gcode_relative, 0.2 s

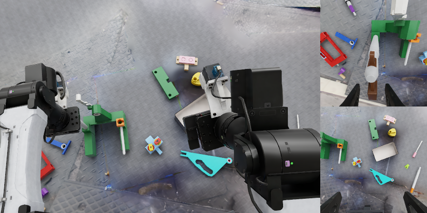R 274 -210 416, 47 0 -88, -1 -100 -1, 95. L 409 145 242, 4 5 -100, -12 -99 -6, 40. Camera 165 -64 875, 34 -10 -93, -29 -96 0

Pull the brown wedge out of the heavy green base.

T2 G91 G1 X-0.4 Y-0.1 Z0.1 A0.4 B-0.1 C-0.1 S0.0
